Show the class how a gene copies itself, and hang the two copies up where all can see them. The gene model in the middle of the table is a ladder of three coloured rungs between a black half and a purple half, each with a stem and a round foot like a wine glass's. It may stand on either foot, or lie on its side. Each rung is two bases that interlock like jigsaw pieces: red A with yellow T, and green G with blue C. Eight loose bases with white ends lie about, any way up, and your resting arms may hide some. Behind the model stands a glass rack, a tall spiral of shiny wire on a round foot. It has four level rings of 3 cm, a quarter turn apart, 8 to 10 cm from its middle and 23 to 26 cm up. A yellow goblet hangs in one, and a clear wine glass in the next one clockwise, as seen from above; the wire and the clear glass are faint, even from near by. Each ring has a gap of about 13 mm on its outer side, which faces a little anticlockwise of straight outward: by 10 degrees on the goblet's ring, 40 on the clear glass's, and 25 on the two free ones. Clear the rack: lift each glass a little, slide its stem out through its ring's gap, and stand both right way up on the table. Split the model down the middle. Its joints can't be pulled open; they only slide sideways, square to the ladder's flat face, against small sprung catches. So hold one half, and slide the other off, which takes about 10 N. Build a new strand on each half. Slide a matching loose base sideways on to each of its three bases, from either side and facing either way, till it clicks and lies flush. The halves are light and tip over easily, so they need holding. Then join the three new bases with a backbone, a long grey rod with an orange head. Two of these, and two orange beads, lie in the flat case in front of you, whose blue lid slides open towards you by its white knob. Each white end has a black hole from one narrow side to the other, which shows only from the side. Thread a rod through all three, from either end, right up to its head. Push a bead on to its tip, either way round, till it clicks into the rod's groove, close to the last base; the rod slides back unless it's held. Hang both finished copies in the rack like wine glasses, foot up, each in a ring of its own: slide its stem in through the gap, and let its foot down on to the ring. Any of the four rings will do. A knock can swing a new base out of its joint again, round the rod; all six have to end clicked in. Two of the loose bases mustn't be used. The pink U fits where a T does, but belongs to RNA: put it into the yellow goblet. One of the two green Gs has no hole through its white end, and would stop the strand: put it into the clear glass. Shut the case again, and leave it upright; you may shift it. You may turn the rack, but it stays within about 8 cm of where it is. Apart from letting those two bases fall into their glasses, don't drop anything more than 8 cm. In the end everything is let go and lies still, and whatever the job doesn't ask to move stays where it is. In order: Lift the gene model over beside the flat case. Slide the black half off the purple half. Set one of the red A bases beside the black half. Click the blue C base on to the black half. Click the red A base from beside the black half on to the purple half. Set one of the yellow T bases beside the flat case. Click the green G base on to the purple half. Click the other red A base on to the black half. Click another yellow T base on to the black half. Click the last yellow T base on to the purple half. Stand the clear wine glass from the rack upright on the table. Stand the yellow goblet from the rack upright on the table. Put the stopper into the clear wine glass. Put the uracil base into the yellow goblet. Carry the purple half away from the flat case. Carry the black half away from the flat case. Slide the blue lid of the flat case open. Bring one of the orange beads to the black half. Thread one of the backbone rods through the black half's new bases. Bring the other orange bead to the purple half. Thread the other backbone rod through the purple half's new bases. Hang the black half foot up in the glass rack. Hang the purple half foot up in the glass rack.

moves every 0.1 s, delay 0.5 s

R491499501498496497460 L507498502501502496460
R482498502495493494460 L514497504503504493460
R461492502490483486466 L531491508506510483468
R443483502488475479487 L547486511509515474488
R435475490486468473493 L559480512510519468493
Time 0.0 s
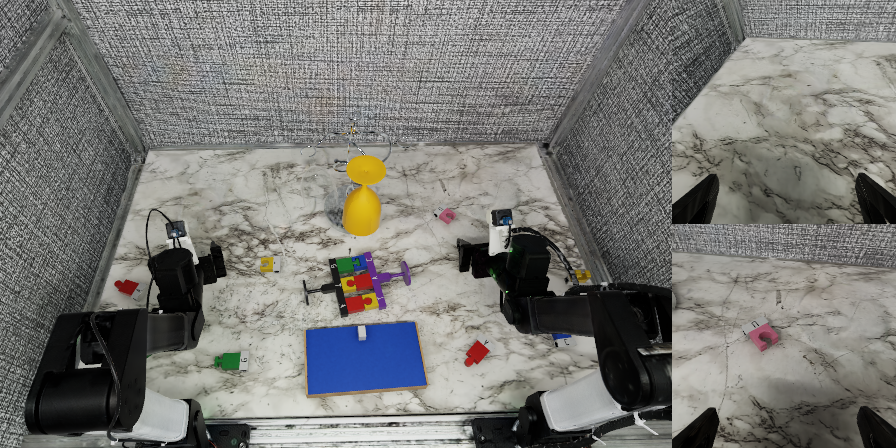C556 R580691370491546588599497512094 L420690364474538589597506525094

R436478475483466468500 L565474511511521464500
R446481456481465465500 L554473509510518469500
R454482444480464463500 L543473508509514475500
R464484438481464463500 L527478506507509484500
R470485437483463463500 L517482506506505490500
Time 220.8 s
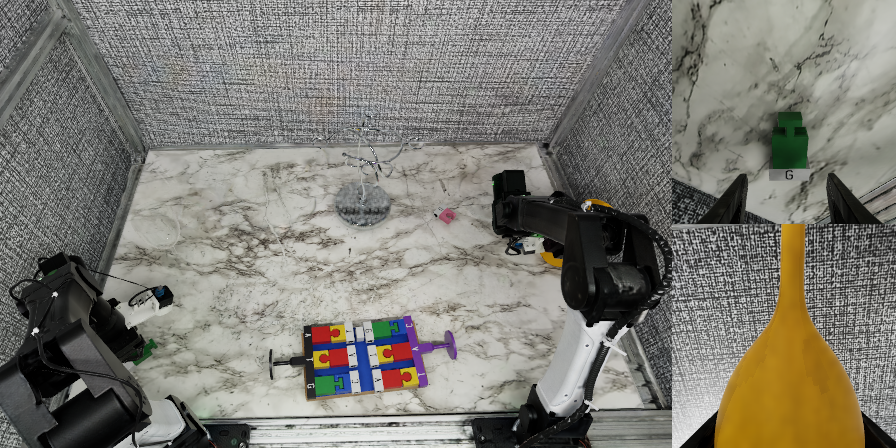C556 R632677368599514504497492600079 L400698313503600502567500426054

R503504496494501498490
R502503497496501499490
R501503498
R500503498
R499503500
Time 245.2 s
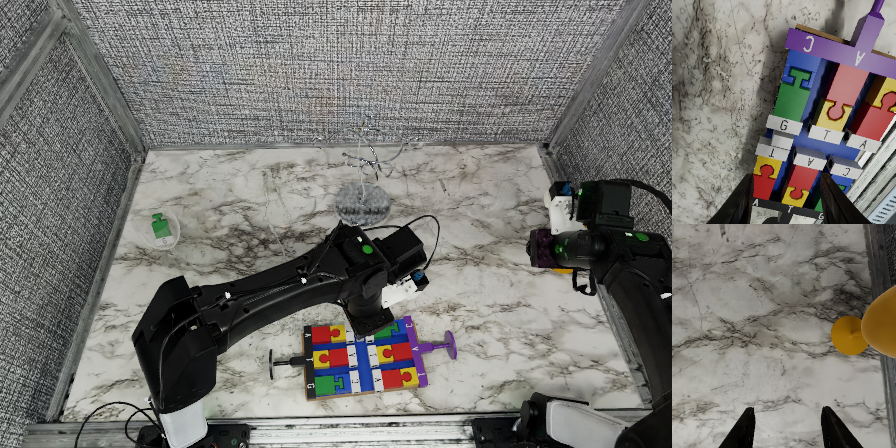C556 R594670347501590544600497503045 L518681314512599505534500406045

R497497491496496500500 L501525500500500503500
R497496492497496500500 L498519502500499503500
R497496492497497500500 L498514503500499503500
R497497493497497500500 L498511503500499503500
R497498495 L497510502499499504500
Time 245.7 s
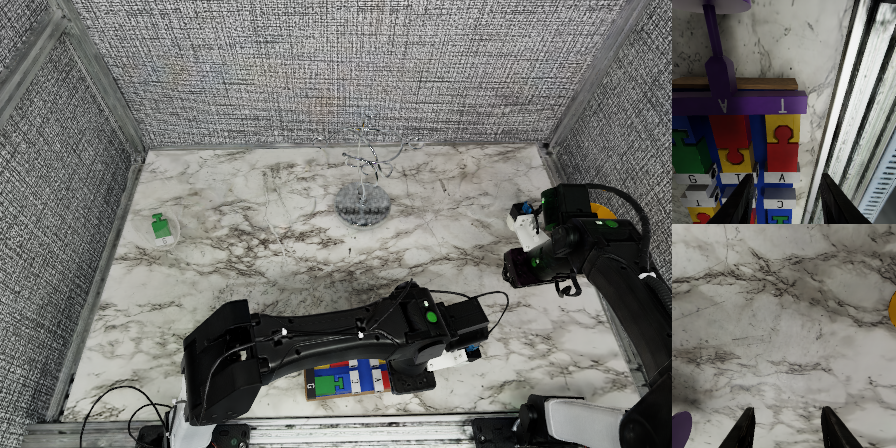C556 R588676341497596527599499515045 L530687296508600501514500401045

R499498497 L496510502499499504500
L495510502499499504500
L496508501499499503500
L497504501
L497502501
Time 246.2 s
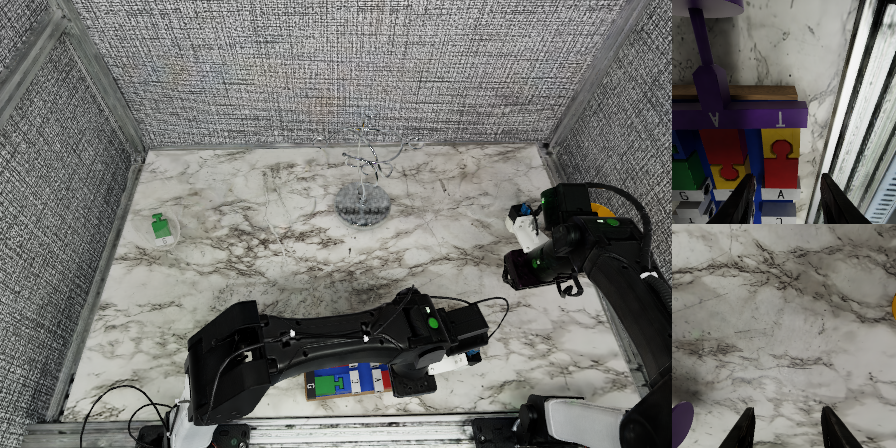C556 R587676339496597525598499518045 L531690296509600502513501401045

L498502501
L498501501
hold
hold
hold
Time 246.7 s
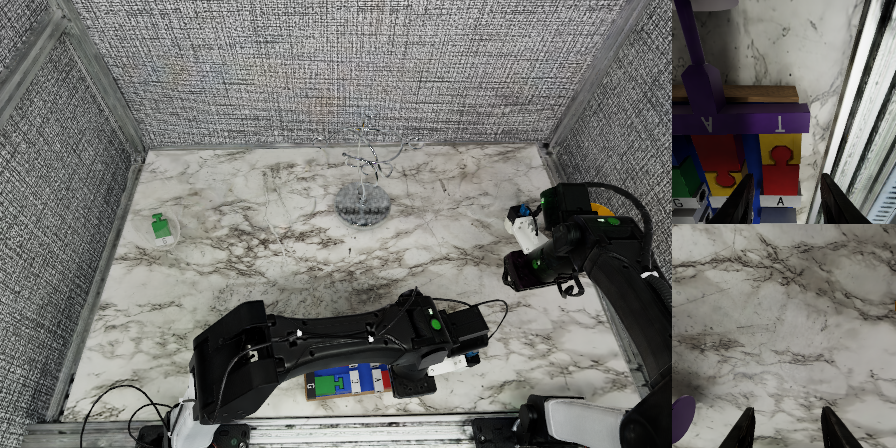C556 R587675338496597524598500519045 L531692296507600501513500401045

hold
L501504501
L501509502500499500500
L500508502
L501509502
L502508501
L503506501
L503507501
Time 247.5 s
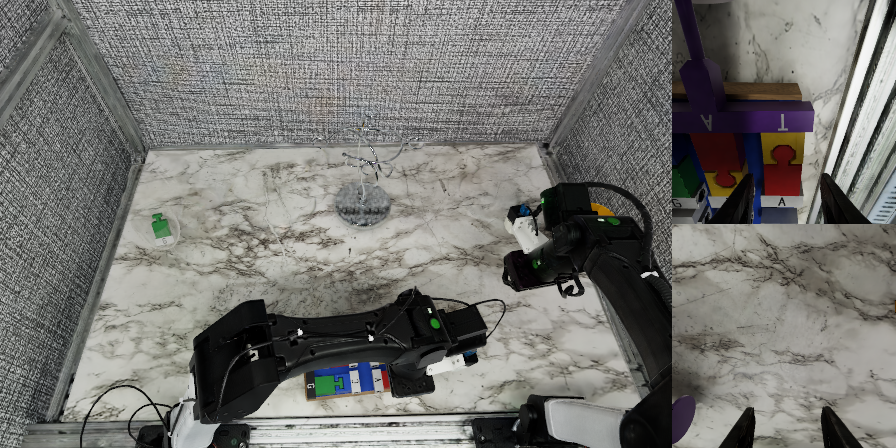C556 R587675338496597524598500519045 L530693297506600501514500401045

L503507501
L502508501
L502508501
L502506501
L502503500
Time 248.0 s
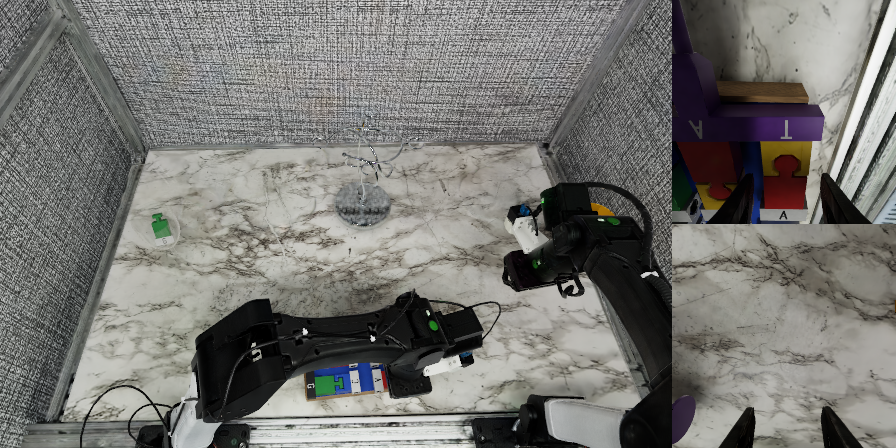C556 R587675338496597524598500519045 L529696297505600501515500401045

L502501500
L502500500
hold
hold
L501500500500500500460
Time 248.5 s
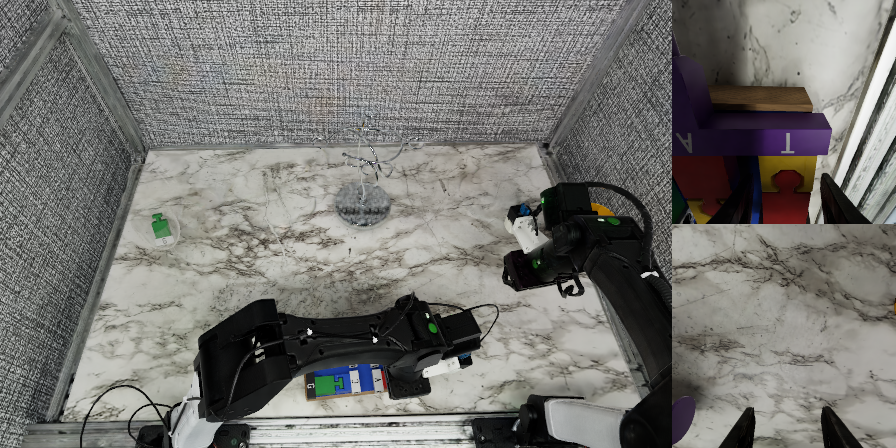C556 R587675339496597524598500519045 L529699297505600501515500401045

L501500500500500500460
L501500500500500500472
L501500500500500500471
L501500500500500500471
L501500501
L501500502
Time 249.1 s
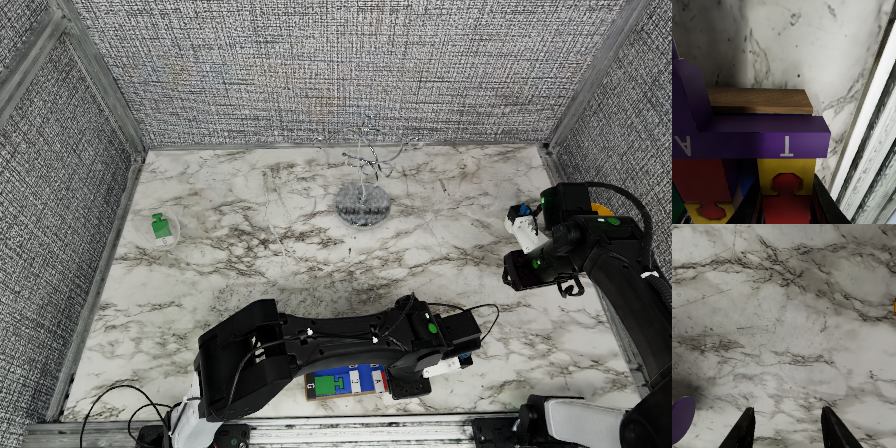C556 R587675339496597524598500519045 L530699297505600501515500401029

L501499504
L502497507
L504493509
L504489510
L506483509
L507477507
L507469505
L505465505501501498490
L498468515502491499490
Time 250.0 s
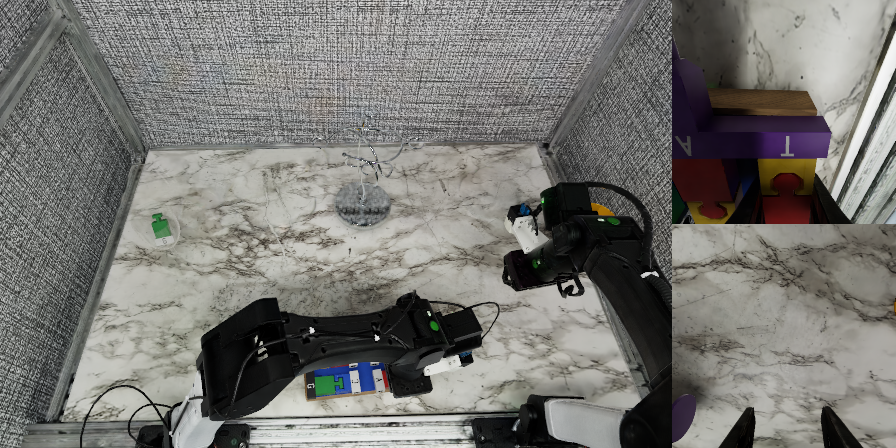C556 R587675339496597524598500519045 L530699298505600501516500401030

L492473525502482499490
L483482540502468500490
L478486551503459499490
L476488556504453498490
L475488556505450497490
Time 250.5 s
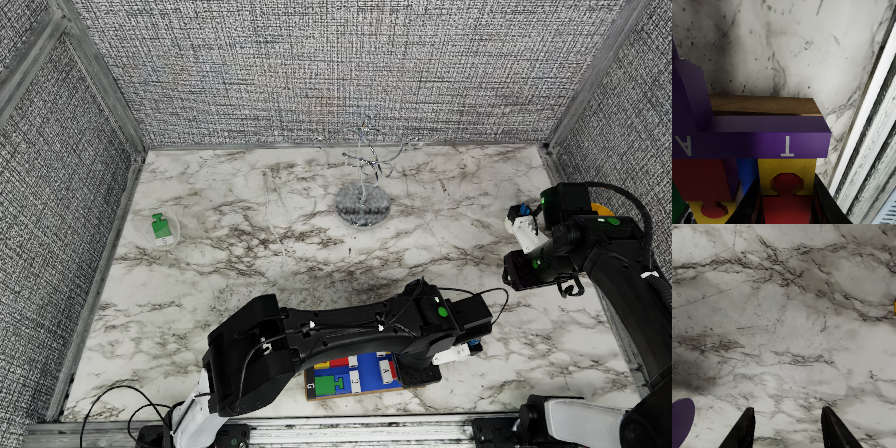C556 R587675339496597524598500519045 L533691301506600501518500402030

L473490553505449497490
L472492551506449497490
R496501500500498500500 L469497550506449497490
R492501501500496500500 L466503549507449497490
R474503501498486499500 L462507547507448497490
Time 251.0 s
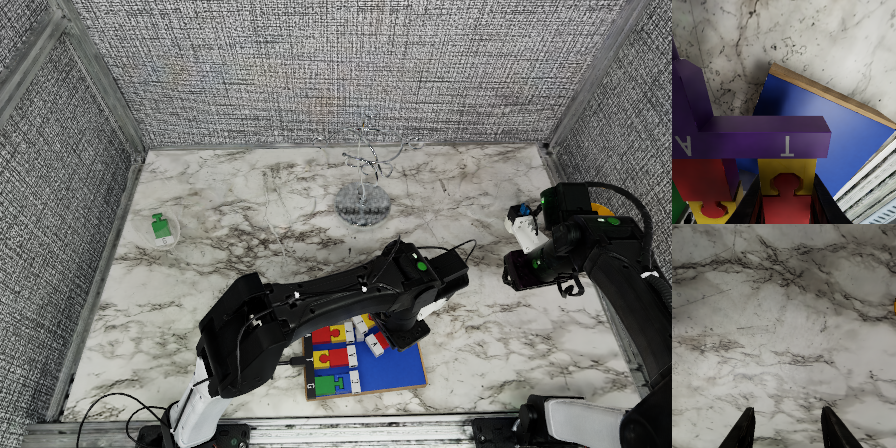C556 R587675339496597524598500519045 L524690320503600504562501422030

R456504502497476498500 L460508546507448497490
R438505498496465496500 L461507543508450497490
R431506493495459495500 L463507541509453497490
R430507484495457493500 L472511530508464498490
R432508478495457492500 L480515521507474499490
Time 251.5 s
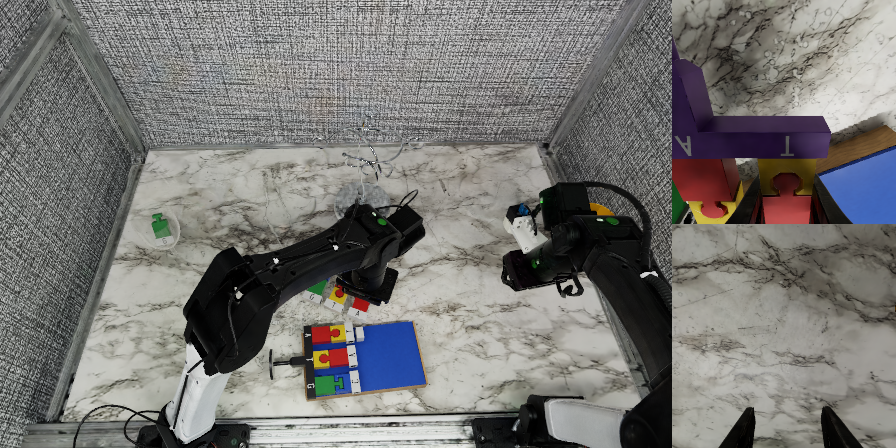C556 R584675339495597523597500522045 L510693339499600507597502476030

R436509469495457492500 L489515512506485499490
R439510464495457491500 L494515507505492500490
R444510457495458491500 L494511505505497500490
R447511453496458490500 L493507504504499501490
R454511449497460490500 L493502503504499501490
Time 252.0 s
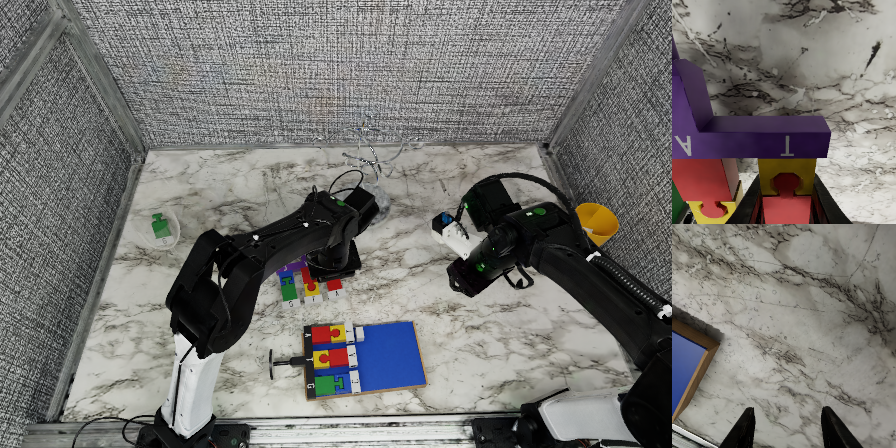C556 R557677337489598515576499565045 L496700351496599510596501527030

R459511447498461490500 L493500500
R473509457498469491500 L494499498
R485507468499477492500 L494498498
R498504483499487494500 L494498498
R506502492500494495500 L494498498
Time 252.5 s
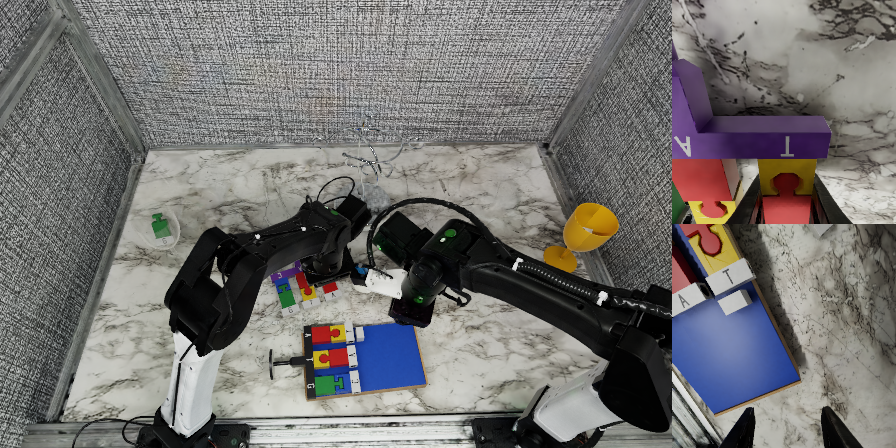C556 R528681322490599505527498596045 L494706353494599513593500536030

R508502496500497495500 L494498497
R508502496499498496500 L494498497
R508502496499498496500 L495498498
R508502496499498496500 L495499498
R507501497499498496500 L497499498
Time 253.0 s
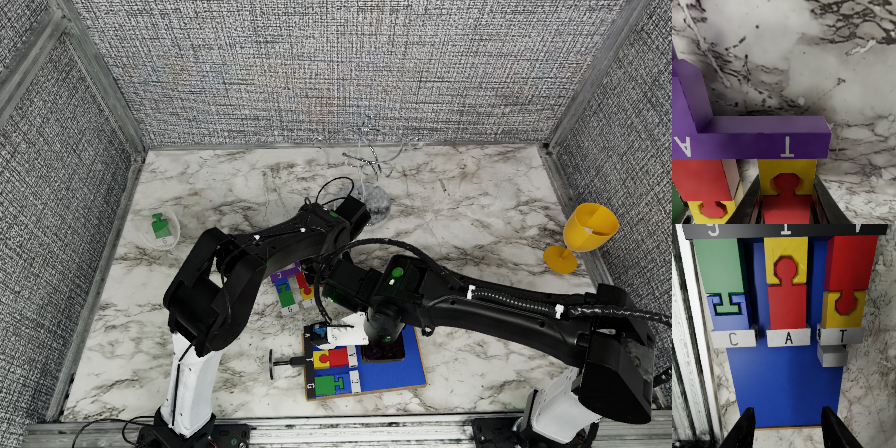C556 R515684308494600501493498600045 L494706353495599515593500536030

R505501497499498497500 L497499499
R503501498 L498499499
L498499499
L499499499
hold
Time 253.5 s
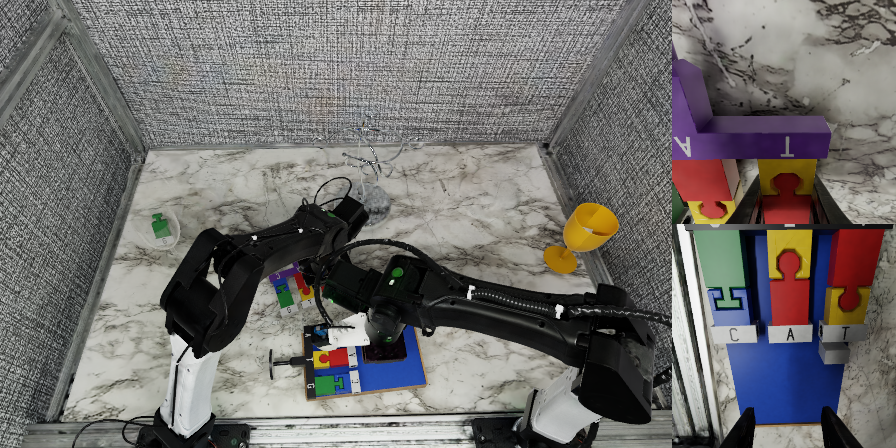C556 R517684307496600501492499600045 L493706353495599515593499537030

hold
hold
hold
L499499500500501500514
L500499500500501500514
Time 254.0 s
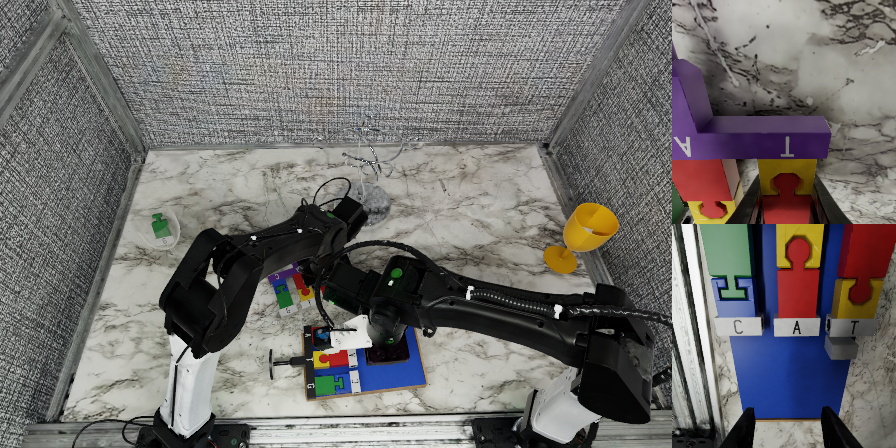C556 R518684307498600500490500600045 L493706353495599515593499537030

L501499501500501500512
L503497503
L504497504
L505497504
L505496504
L505494504
L505487503
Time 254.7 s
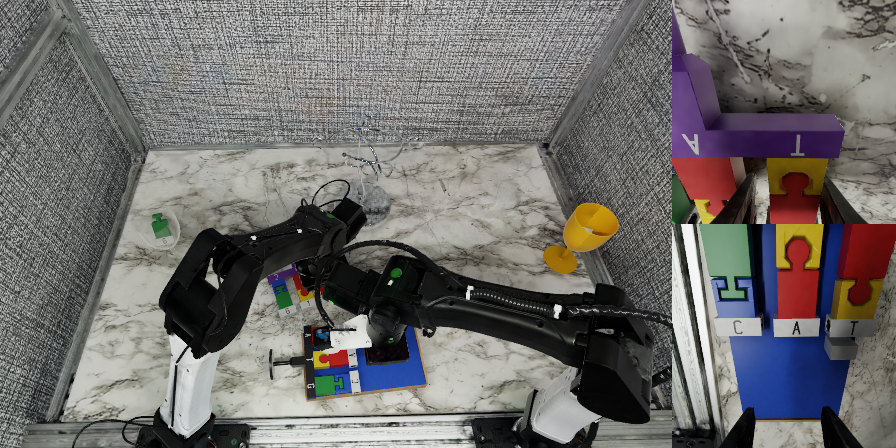C556 R518684307498600500490500600045 L491707351493599513593502537042

L504481501
L503476498
L502472496
R496500501 L501471496
R492499501 L500471495
R476498501 L486471496499503499500
R462498501 L473471497499505499500
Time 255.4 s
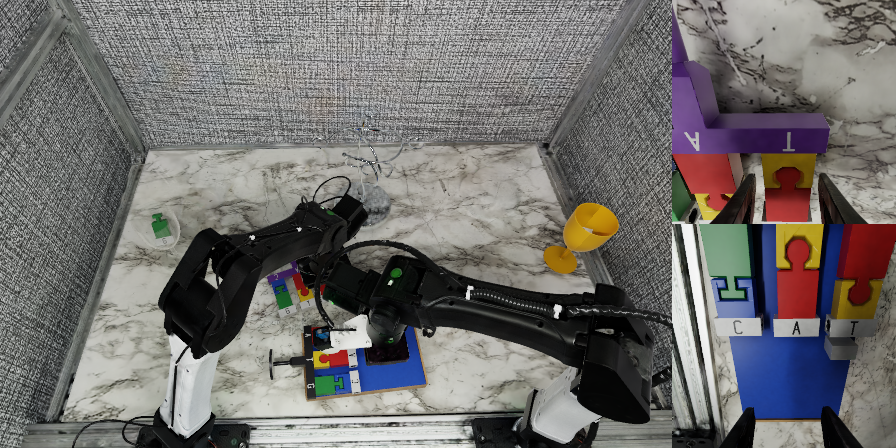C556 R518684307498600500490500600045 L492704352494599514593501536042

R451502499 L451469498500510499500
R449506498500503499500 L434471497500514499500
R464515496499504498500 L426476489500519499500
R479521497499504498500 L427479485501523499500
R494521498499504498500 L431483478502527499500
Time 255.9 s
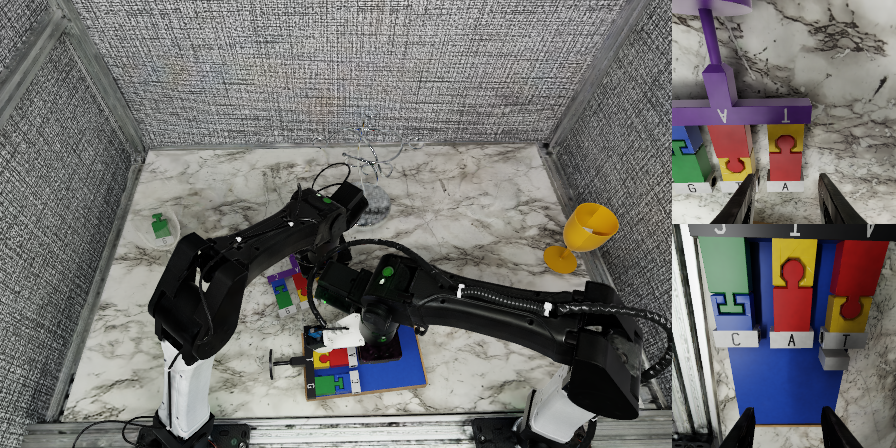C556 R512684307498600501489499599045 L491694353495599516594499535042

R498518500500504500500 L434485474503529500500
R499512500500503500500 L439490467505530501500
R502510499 L444492464506531502500
R501507499 L460497468505528502500
R502506499 L475499477505524502500
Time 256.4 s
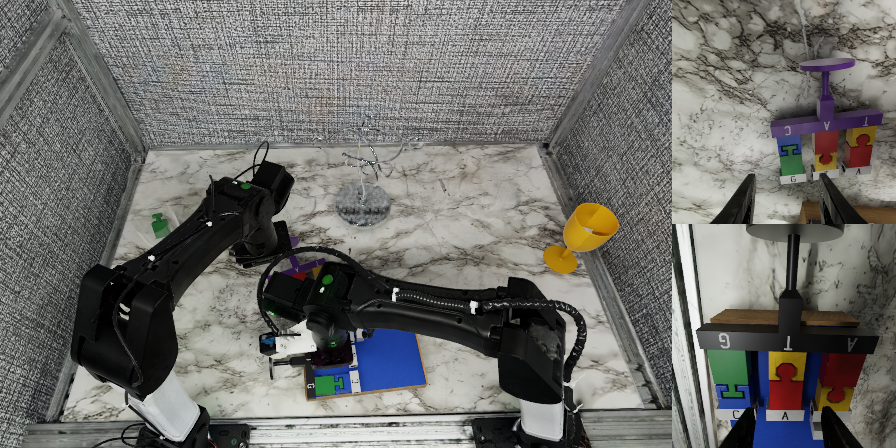C556 R495688306498600500488499599045 L462681351498598520597497524042

R503506499 L492503488502518500500
R503506499 L503505495500513499500
R503506499 L506505500500508498500
R503505499 L507505501500505497500
R501503499 L507505501500503497500
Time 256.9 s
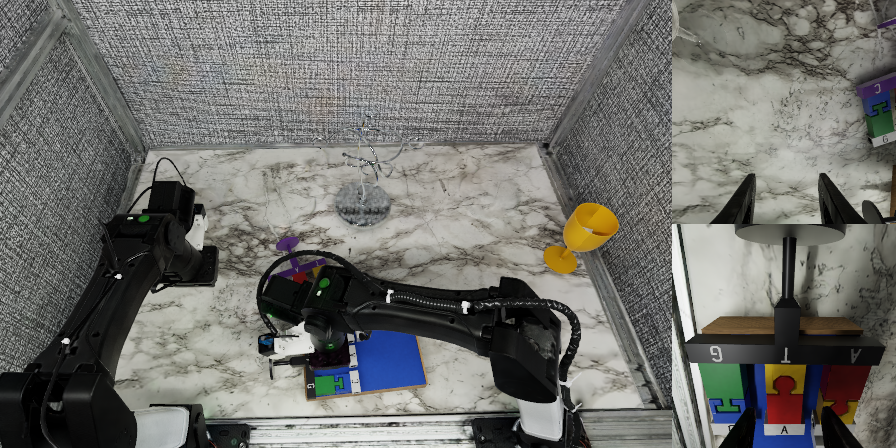C556 R494690307498600501489499599045 L433675337500596528600501497042

L506505501500502496500
L505503502500501497500
L504502503
L502501503
L501501502
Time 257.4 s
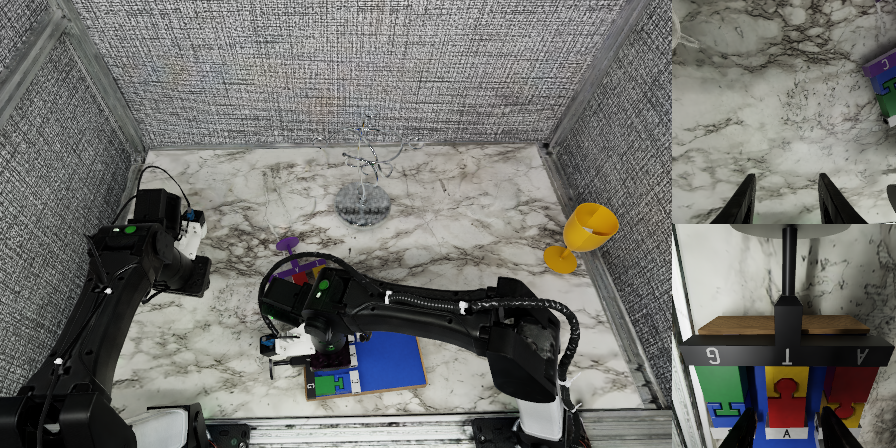C556 R495692306499600500490500600045 L433675335502596528599502486042

hold
hold
hold
hold
hold
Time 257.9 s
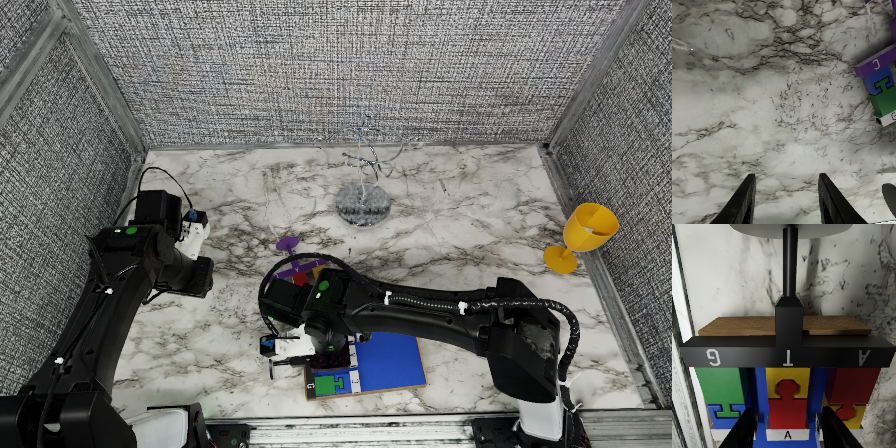C556 R495692306499600500491500600045 L434676336504596529599500485042

hold
R501504500
R501508500
R501508501
R499507501
R497507502
R498505502
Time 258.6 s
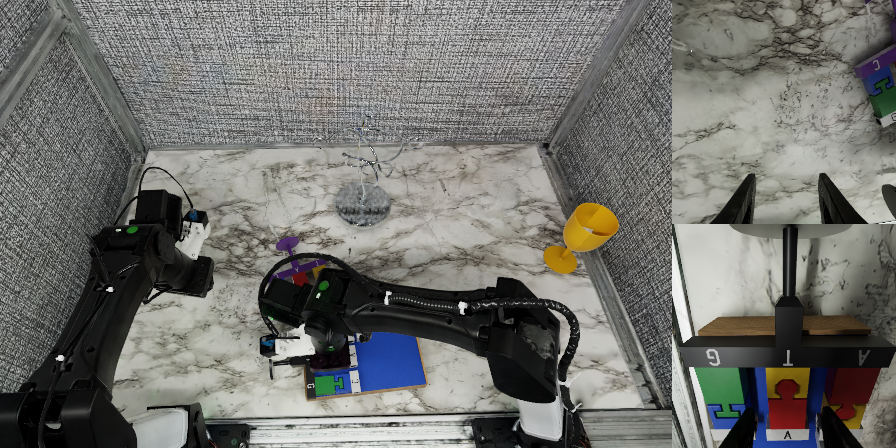C556 R495692306499600500491500600045 L434676336505596528599500485042

R498506501
R498506501
R498507501
R498507501
R499505501
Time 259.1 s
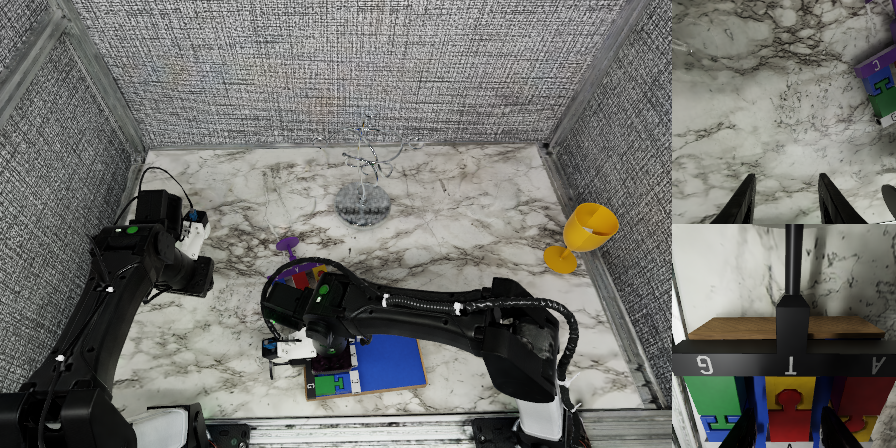C556 R496695306499600500491500600045 L434676336505596528599500485042

R499502501
hold
hold
hold
hold
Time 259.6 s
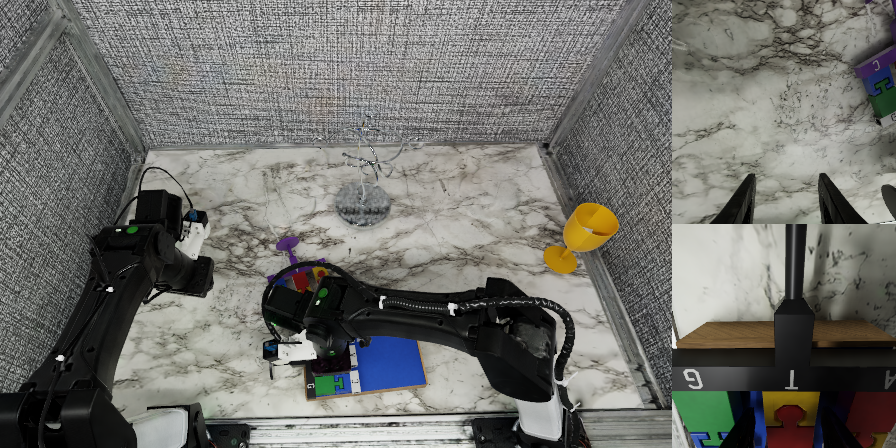C556 R496698306500600500491500600045 L434676336505596528599500485042

R499499501501501500460
R499500501501501500460
R499499501500501500471
R499499500500501500471
R499499500500501500470
R499499502
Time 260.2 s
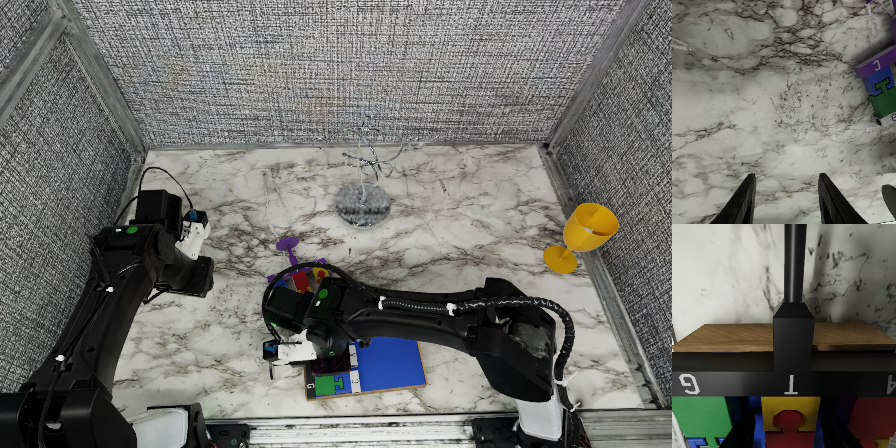C556 R495698306499600500491500600030 L434676336504596528599500485042

R498499503
R497498505
R496496507
R494492509
R493487509
R491481508
R491474507
R496468507501502501490
R500466507500503501490
R510471517500514500490
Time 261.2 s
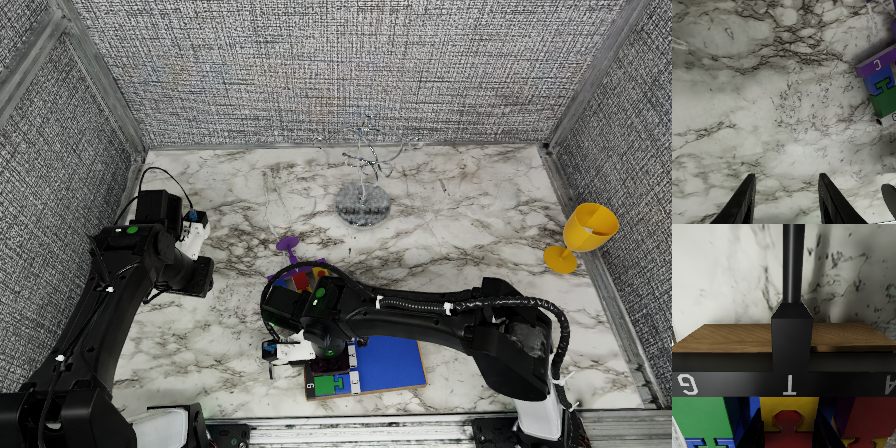C556 R495698306500600500491500600030 L434676336504596528599500485042

R519476526500525500490
R528482537501538500490 L501500500
R533483544502546502490 L502500500
R536482545503550503490 L516500503498499498500
R538482543504552504490 L530500506496497497500
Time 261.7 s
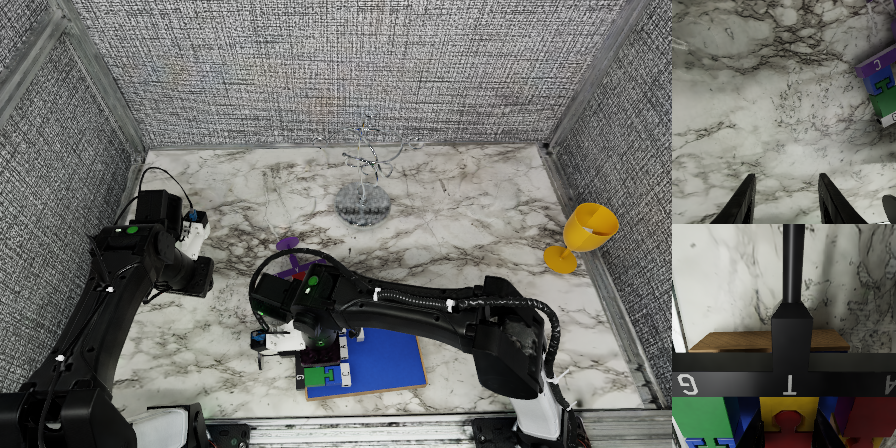C556 R491690309498600501494498600030 L434676336504596528599500485042

R538479541505552505490 L553501507493495495500
R538478539506553506490 L565500507492492494500
R539479537507553506490 L573501501490488495500
R540480537508553505490 L573502495490485497500
R542481535508553505490 L572504486490484499500
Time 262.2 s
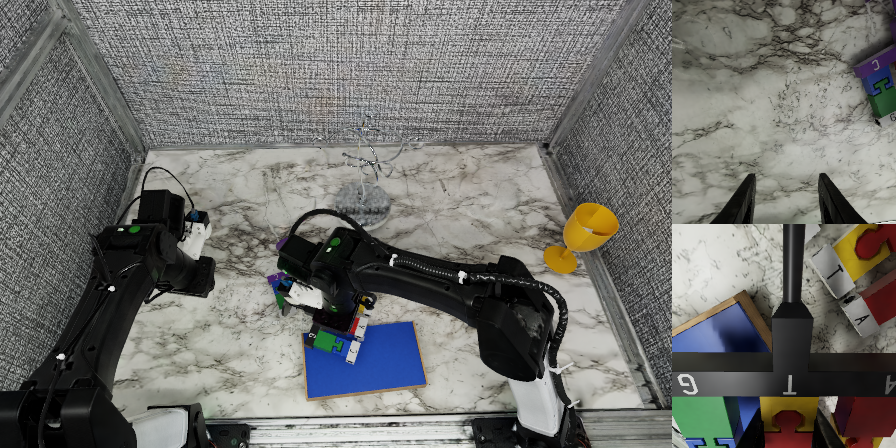C556 R504690326504600501547498588030 L438677336505596526599499485042

R543481533509554505490 L570506480490483500500
R546485531509554505490 L566507473491483502500
R546489529510554505490 L564508469491483504500
R545504527510551504490 L558508464493484505500
R544517525510549504490 L554509461494484506500
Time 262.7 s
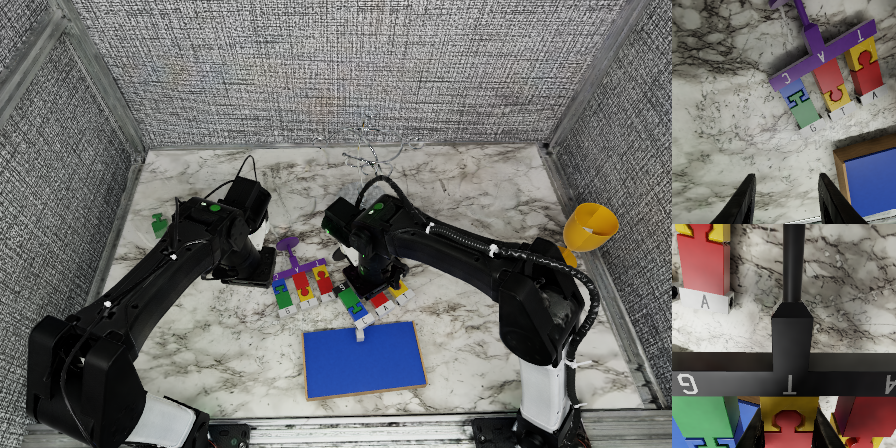C556 R521689341505600501591495540030 L469678337509599514599492488042

R533525520510538503490 L538507466496486506500
R522525518510529503490 L525506474497487505500
R510517517511517503490 L508503487498490504500
R503512515510509503490 L499501496499492504500
R503507513508504502490 L496500500500495503500
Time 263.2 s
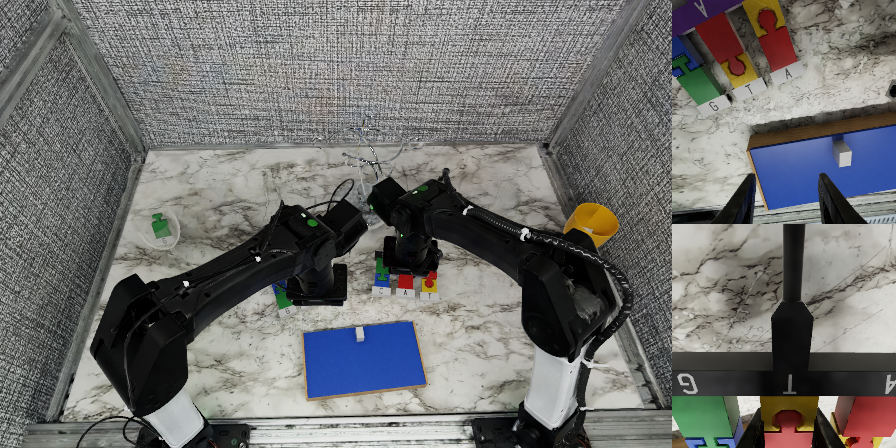C556 R541694349506600502597494475030 L498682325505600505600495500042

R505504509507502501490 L496500500500497503500
R506502504504501501490 L496500500500498503500
R507501501503501501490 L496500500
R506499501 L497501500
R506499499 L497501500
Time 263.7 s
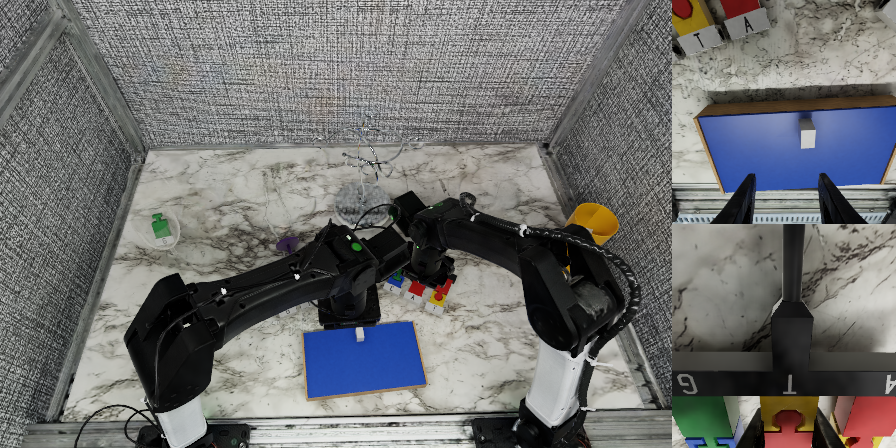C556 R547705352506600506588497452030 L505683318503600503600497509042

R506499499
R506499499
R506499499
R505499499
R505499499
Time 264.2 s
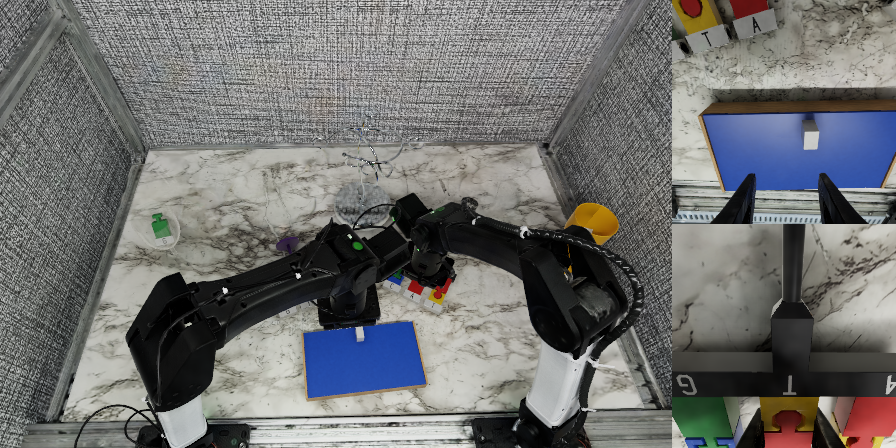C556 R547705352506599509588499452030 L504683318500600503599499511042

R505500500
R504499500
R502499500
hold
hold
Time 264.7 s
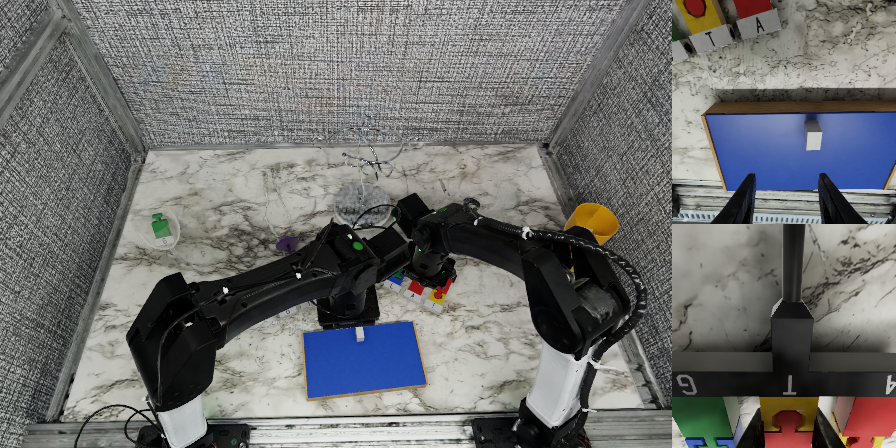C556 R548705352505599509587500451030 L504683318500600503599500511042

R502499501500499499514
R501500501500499499513
R501499501500499500512
R498499502
R497499501
R497499501
R497497501
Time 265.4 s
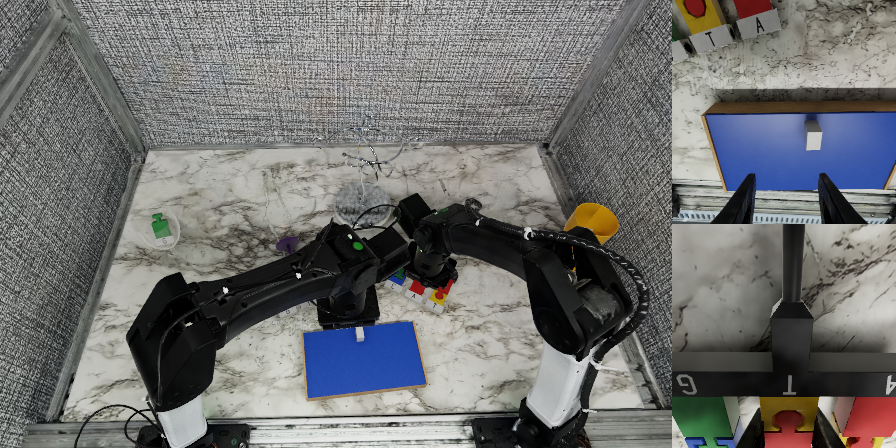C556 R549705352505599509587500451036 L504683318500600503599500511042

R497496500
R496489500
R496483499
R496476499
R496470499
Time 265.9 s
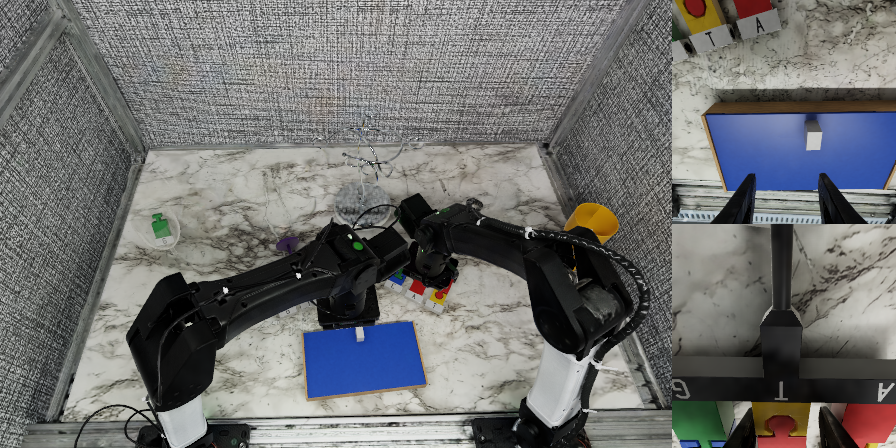C556 R550705352506599509587500451041 L504683318500600503599500511042

R496467499 L509501500
R497467497 L517502500
R507467495501496501500 L523510500
R517466494501492501500 L524518499
R538463491502482502500 L516520499
R555463488502474502500 L510518501
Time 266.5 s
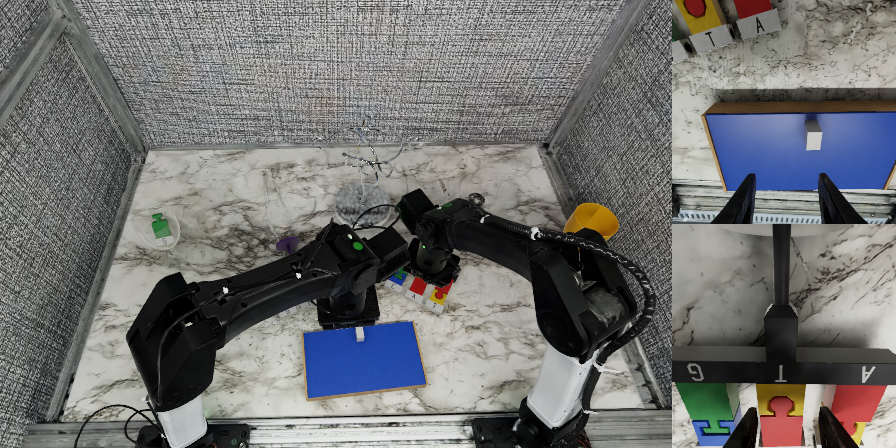C556 R550701352506599509587499451041 L504683318500600503599500511042

R563467479503466501500 L506510502
R561471473504460499500 L503506500
R551477469505457498500 L502504499
R545480468506456497500 L500504498
R530487474506462497500 L500503498
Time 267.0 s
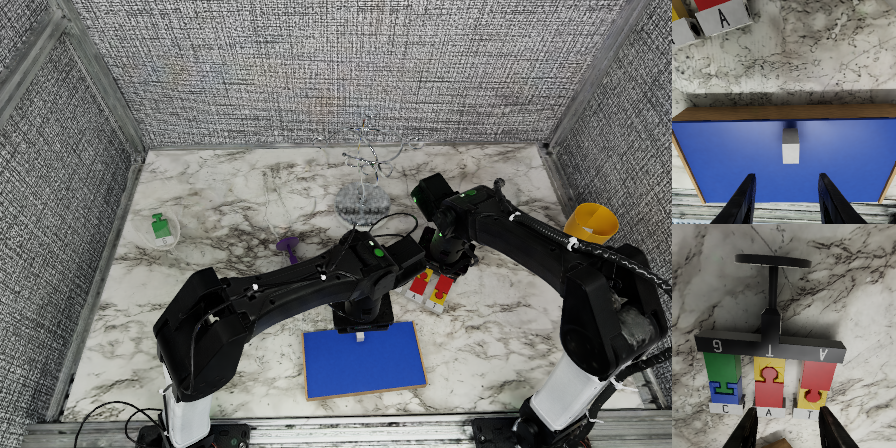C556 R560687352503599515592503461041 L511689319499600503599501510042

R518491480505468498500 L499503498
R504497489502477500500 L499503498
R496500495501485501500 L499503498
R493501498500491502500 L500502498
R493500499500495503500
